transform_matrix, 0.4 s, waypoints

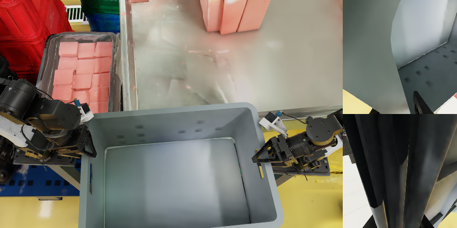R -64 -240 172, -24 82 -52, 8 -52 -85, 44. L -67 233 182, -22 -44 -87, -3 -89 46, 36. Camera -317 7 938, 45 0 -89, 3 -100 2
right matrix: 0.967 0.079 -0.241 -0.064 0.246 -0.519 0.818 -0.240 -0.060 -0.851 -0.522 0.172; gripper: 0.044
left matrix: 0.975 -0.034 -0.222 -0.067 -0.132 -0.886 -0.445 0.233 -0.181 0.462 -0.868 0.182; gripper: 0.036

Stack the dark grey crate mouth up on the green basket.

right gripper: 0.045
left matrix: 0.976 -0.029 -0.216 -0.066 -0.124 -0.888 -0.443 0.233 -0.179 0.459 -0.870 0.181
